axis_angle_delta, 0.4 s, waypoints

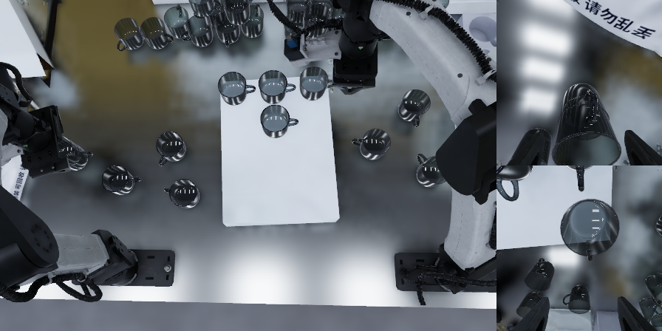R 340 -118 145, -3 -2 -100, 100 -6 -3, 66. L 220 432 75, 3 0 -100, 96 29 3, 77. Camera -15 8 851, 25 7 -96, 2 -100 -7

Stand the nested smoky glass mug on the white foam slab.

right position: -1.3 -10.1 -0.1; rotation: -0.01 -0.02 -1.00 54.2; gripper: 7.8
left position: 0.0 -0.1 -0.5; rotation: -0.26 0.96 0.07 1.4; gripper: 4.9
